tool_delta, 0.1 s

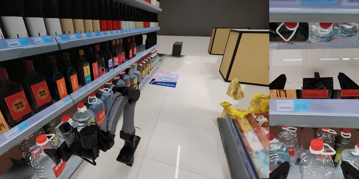R -333 451 433, -96 0 28, 28 -2 96, 92. L -447 392 80, -47 87 19, 36 0 93, 92. Camera 718, 0 43 90, 100 0 0

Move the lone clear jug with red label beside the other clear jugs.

R498498516495500500476
